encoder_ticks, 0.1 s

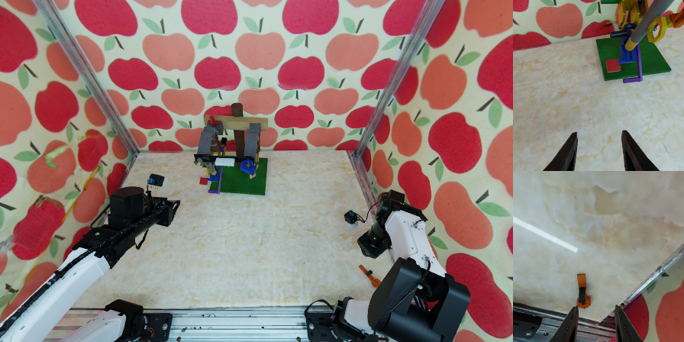R joints -27 81 55 -63 7 -60, 198 -427 90, -1 -12 -99, 54 -84 9, 36. L joints -14 58 43 -21 0 1, 314 226 200, 79 -20 -58, -25 -97 -1, 44. Camera -59 -56 798, 65 0 -76, 0 -100 0
1742,2969,2679,1334,2124,1363,36,1890,2709,2537,1810,2053,2055,44

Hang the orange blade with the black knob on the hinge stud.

1666,2956,2681,1269,2133,1267,37,1888,2700,2537,1820,2048,2049,44
